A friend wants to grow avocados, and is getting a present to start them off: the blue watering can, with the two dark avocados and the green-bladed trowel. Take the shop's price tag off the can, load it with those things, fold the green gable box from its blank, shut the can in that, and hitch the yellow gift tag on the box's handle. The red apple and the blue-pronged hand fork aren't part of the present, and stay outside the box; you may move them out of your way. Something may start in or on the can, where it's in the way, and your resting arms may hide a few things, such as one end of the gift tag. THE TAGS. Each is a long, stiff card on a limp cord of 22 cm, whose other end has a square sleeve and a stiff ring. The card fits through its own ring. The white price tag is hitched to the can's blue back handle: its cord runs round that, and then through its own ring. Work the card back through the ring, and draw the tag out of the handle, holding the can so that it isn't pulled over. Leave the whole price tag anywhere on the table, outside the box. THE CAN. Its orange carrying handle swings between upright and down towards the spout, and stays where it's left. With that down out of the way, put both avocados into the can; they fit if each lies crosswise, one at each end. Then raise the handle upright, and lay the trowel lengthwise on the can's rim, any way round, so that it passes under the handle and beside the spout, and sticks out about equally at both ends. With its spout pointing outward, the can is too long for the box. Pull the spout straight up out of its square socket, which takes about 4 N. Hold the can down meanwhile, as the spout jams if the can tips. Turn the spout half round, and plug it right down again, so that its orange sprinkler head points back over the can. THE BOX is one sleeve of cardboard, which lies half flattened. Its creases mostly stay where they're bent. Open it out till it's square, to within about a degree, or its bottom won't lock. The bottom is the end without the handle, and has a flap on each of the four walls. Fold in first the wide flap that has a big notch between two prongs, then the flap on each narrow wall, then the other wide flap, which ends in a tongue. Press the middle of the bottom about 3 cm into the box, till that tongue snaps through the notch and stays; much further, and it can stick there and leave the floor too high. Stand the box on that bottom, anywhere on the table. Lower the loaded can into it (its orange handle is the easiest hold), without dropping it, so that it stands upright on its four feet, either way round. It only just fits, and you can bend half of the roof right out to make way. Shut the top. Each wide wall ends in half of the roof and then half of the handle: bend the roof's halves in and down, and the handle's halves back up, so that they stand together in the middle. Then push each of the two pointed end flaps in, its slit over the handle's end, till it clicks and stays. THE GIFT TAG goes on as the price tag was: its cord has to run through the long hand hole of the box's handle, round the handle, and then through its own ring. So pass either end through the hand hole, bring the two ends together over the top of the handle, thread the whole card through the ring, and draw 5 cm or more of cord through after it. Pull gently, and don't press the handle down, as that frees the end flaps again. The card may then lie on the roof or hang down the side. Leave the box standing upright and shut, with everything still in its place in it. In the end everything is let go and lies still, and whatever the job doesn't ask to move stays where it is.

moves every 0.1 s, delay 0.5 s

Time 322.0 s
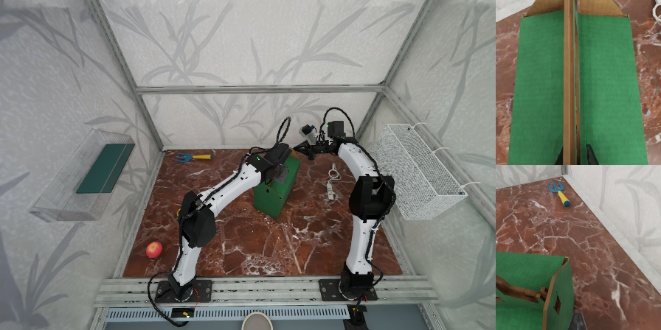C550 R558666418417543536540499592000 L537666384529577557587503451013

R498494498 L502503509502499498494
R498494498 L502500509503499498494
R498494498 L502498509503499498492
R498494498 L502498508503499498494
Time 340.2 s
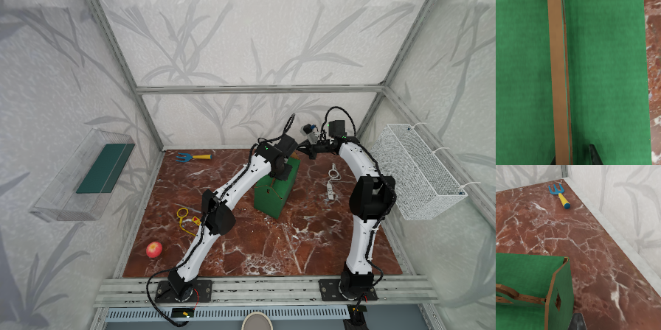C550 R558664418417542536539500592000 L539671385521589540587502450017

L497511501497498502500
L497511501497498502500
L497511500497498502500
L496511501497498502500
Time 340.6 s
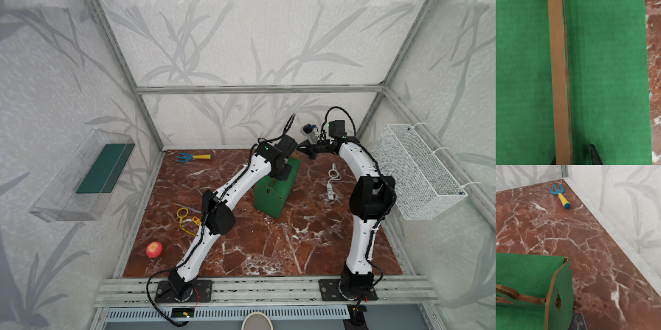C550 R558664418417542536539500592000 L539672385521589540587502450017

L497511501497498502500
L497511500497498502500
L497511500497498502500
L497511501497498502500
L497511500497498502500
L497511501497498502500
L497509501497498501492
L497507501498498501492
L497504501498498500489
L499502500498498500491
L500500499499499499494
L501498499500500499495
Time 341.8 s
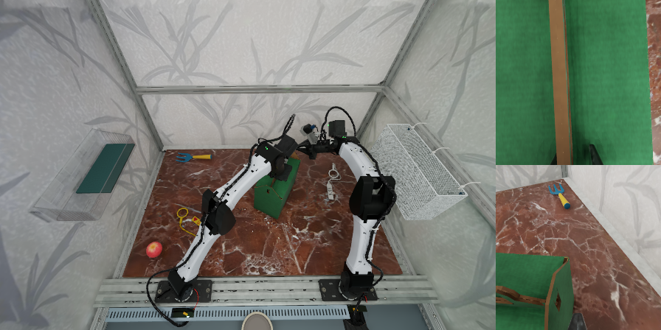C550 R558664418417542536539500592000 L539672386521589540587502450015

L501501499499500499495
L500501500499500499495
L500500500
hold
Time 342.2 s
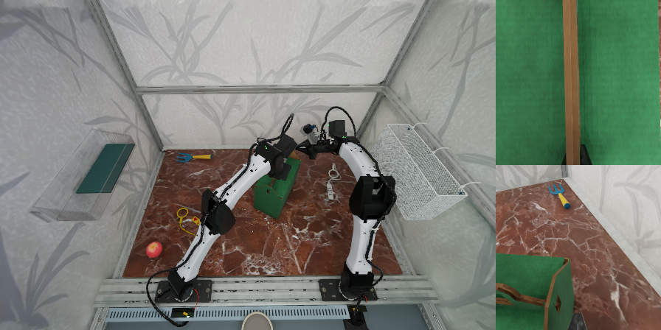C550 R558664418417542536539500592000 L538671386520589540588502452005

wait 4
L500497499500500499495
L501494499501500498495
L501491499
L501489499502500498495
L500489500
L500489500
L500489500
L500489500
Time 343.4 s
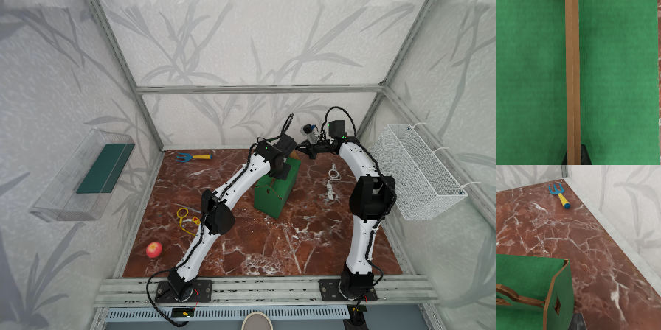C550 R558664418417542536539500592000 L538671386521589540588501452005

L500489500
L500489500
L500489500
L500489500
L500489500
L500489500
L500489500
L500489500
L500489500
L500489500
L500489500
L500488500502500498495
L500486500503500497495
L500486500503500497495
L500485500503500497495
L500485501503499497495
L500486501503499497495
L500486501503499497495
L500486501503499498495
L500486500503499498495
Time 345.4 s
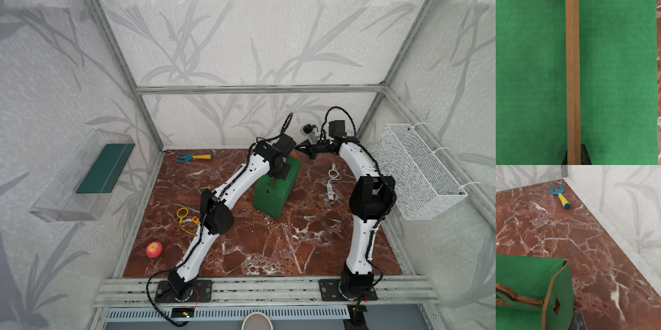C550 R558664418417542536539500592000 L538671386522589540587500452005

L500486501503499498495
L499486501503499497495
L499486501503499498495
L500486501503499498495
L500486501503499498495
L499486501504499498495
L499486502503499498495
L499486502503499498495
L499486502503499498495
L500486501503499498495
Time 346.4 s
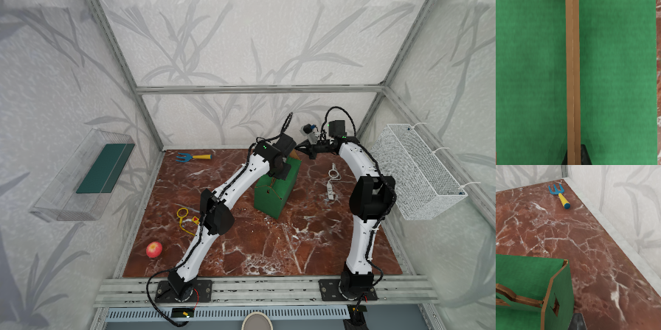C550 R558664418417542536539500592000 L538671386522589540587500451005

L500484501504499497495
L500481502504499497495
L499481502504499497495
L499481502504499497495
L500482502504499497495
L500482502504499497495
L500482502504499497495
L500482502504499497495
L500482502504499497495
L500483502504499497495
L500484502504499497495
L500484503504499497495
L500484503504499497495
L500484502504499497495
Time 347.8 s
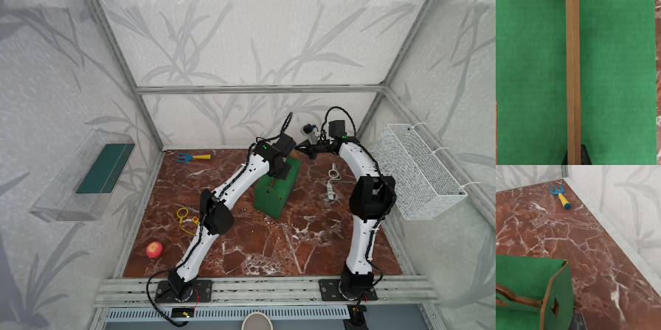C550 R558664418417542536539500592000 L538670386522589540587500451005

L500484502504499497495
L500484502504499497495
L500484503504499497495
L500484503504499497495
L500484503504499497495
L500484503504499497495
L501483502505499497495
L501482502505499497495
L501484503505499497495
L500489504504499498495
L501494505503499498495
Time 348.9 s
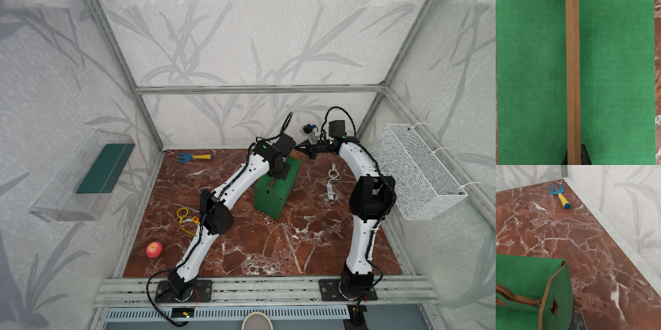C550 R558664418417542536539500592000 L538670385522589539587500451005

L501496505
L502497505
L502497504
L502497504
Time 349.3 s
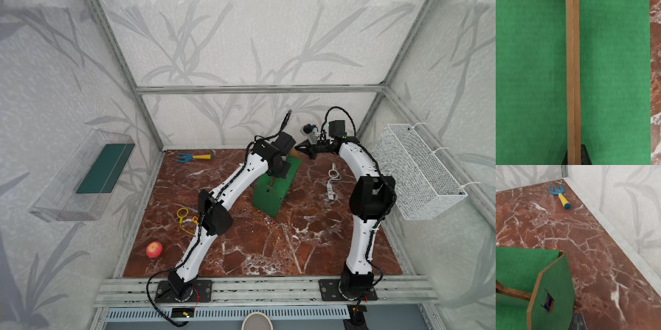C550 R558664418417542536539500592000 L537666385524588541587499451005

L502497504
L502497504
L502497504
L502497504
L502497505
L502497505
L502497504
L502497504
L502499504503499499514
L502500505503499499514
L502501505502499499511
L503511502
L502526500495500504500
L501531500494500505500
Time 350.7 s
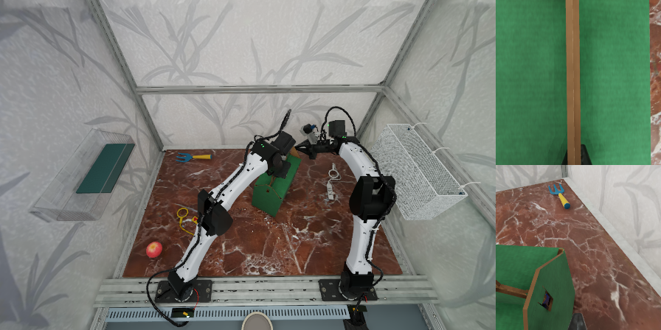C550 R558664418417542536539500592000 L537666385524588541587499451006

L501531500494500505500
L501531500494500505500
L501532499494500506500
L501532499494500506500
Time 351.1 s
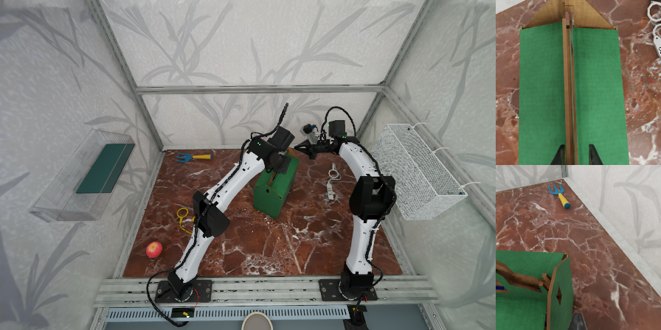C550 R558664418417542536539500592000 L537658386528583548588498452017

L500531499494500506500
L500531499494500506500
L500531499494500506500
L500531499494500506500
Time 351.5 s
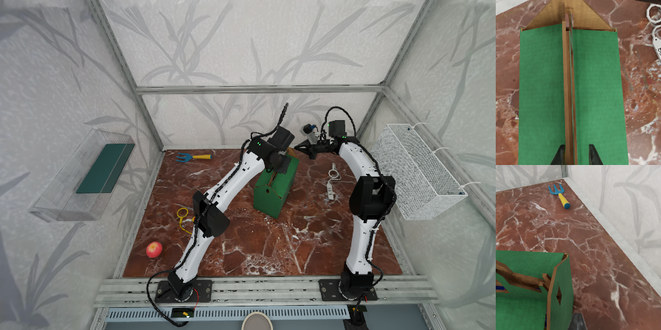C550 R558664418417542536539500592000 L538658386529583548588498452017

L500531499494500506500
L500529499494500505500
L501525500495500504500
L501520500496500503500
L501513500497500502500
L501511500
L501511500
L501511500
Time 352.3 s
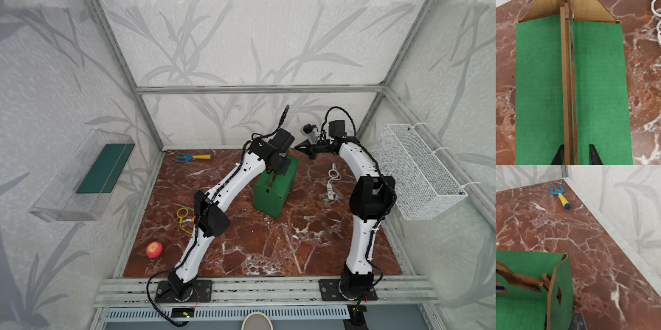C550 R558664418417542536539500592000 L537662386527585546588499452017

L501511500
L501511500
L501511500
L501511500
L501511500
L500510500
L500506499
hold
L499497498
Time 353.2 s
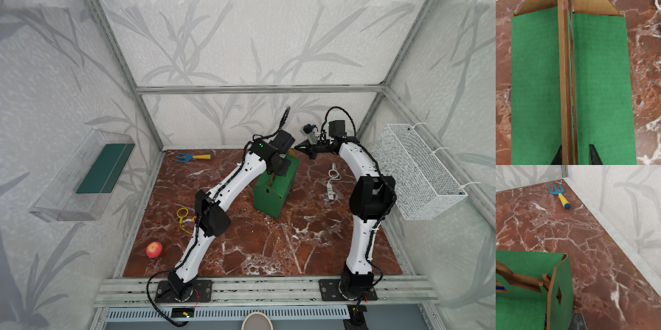C550 R558664418417542536539500592000 L538663386526585545588499452017

L499497498
L499497498
L499497498
L499497498
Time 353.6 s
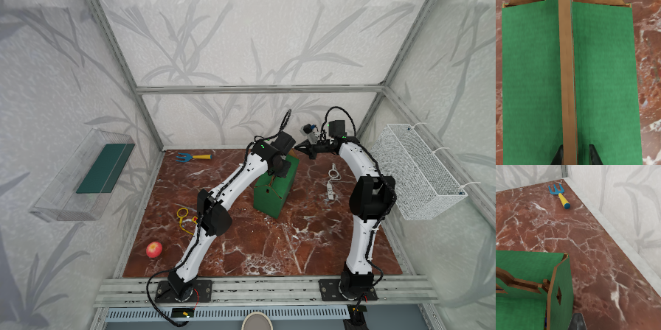C550 R558664418417542536539500592000 L538667387524587544588500452017

L499497498
L499497498
L499497499
L499497499
L498499498499500501500
L496501498498500502500
L495503498498500503500
L495505498498499504500
L495507498498499503500
L495507499498499503500
L495509499499499503500
L496511499499500503500
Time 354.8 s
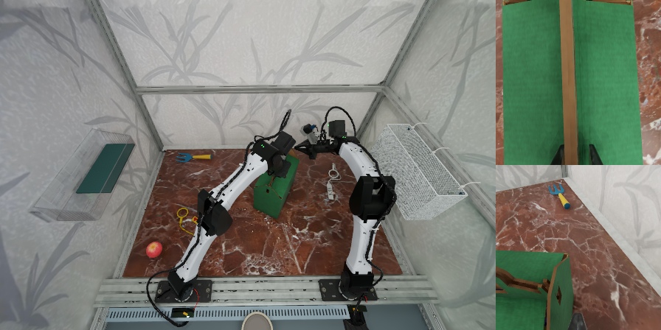C550 R558664418417542536539500592000 L538667386524587543588500452017

L496513499499500503500
L496508499
L496502499
L496496499
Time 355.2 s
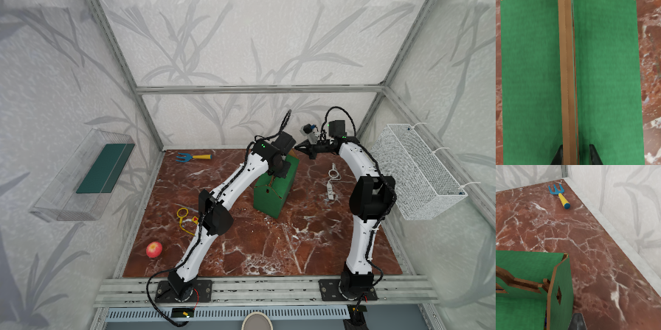C550 R558664418417542536539500592000 L537667386523588542588500452017

L496494499
L496494499
L496494499
L496494499
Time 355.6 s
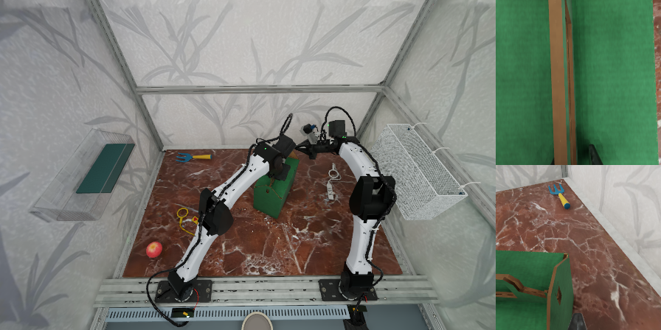C550 R558664418417542536539500592000 L537672386521589540588501452017

L496494499
L496494499
L496494499
L496494499
L496494499
L497494500
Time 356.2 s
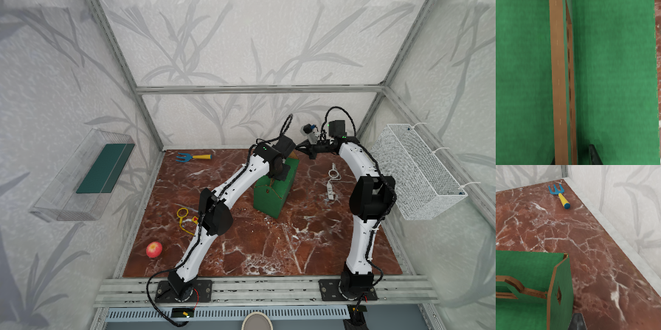C550 R558664418417542536539500592000 L537673386521589540588501452017

L497494500
L498495499
L498494499
L498494499
